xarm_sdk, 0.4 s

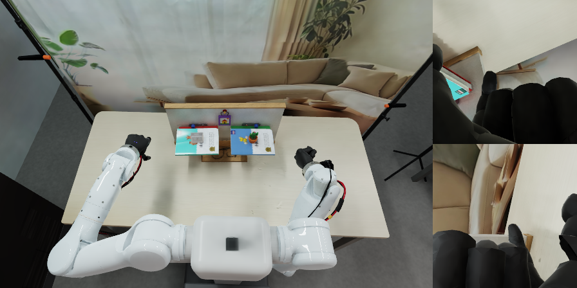R 418 -367 273, 42 -61 -67, -83 -56 -1, 58, tips -23 -117 200, -19 -186 197, -20 -127 109, -5 -129 101, 11 -124 92. L 429 370 272, 12 -24 -97, 95 32 3, 49, tips -35 105 193, -33 163 189, -34 122 110, -15 126 104, -3 128 97. Camera -146 24 1277, 52 2 -85, 1 -100 -2
right.set_servo_cartesian([418.4, -367.2, 272.6, -179.3, -47.5, -56.5])
right.set_gripper_position(513)
right.move_thumb(-22.7, -117.0, 200.5)
right.move_index(-18.6, -186.5, 196.9)
right.move_middle(-19.8, -127.1, 109.4)
right.move_ring(-4.9, -129.0, 100.9)
right.move_little(11.0, -124.2, 92.3)
left.set_servo_cartesian([428.7, 370.0, 272.0, 178.0, 15.1, 108.4])
left.set_gripper_position(441)
left.move_thumb(-35.4, 105.0, 192.7)
left.move_index(-33.3, 163.3, 189.4)
left.move_middle(-33.6, 122.4, 109.9)
left.move_ring(-14.8, 125.9, 104.3)
left.move_little(-3.0, 128.4, 97.2)

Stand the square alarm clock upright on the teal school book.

right.set_servo_cartesian([418.6, -367.2, 272.7, -179.2, -47.6, -56.6])
right.set_gripper_position(538)
right.move_thumb(-22.6, -117.0, 200.4)
right.move_index(-17.8, -185.6, 196.7)
left.set_servo_cartesian([420.4, 383.7, 271.4, 178.0, 15.1, 109.2])
left.set_gripper_position(473)
left.move_thumb(-34.6, 105.9, 192.6)
left.move_index(-32.8, 162.7, 189.1)
left.move_little(-2.9, 128.4, 97.2)
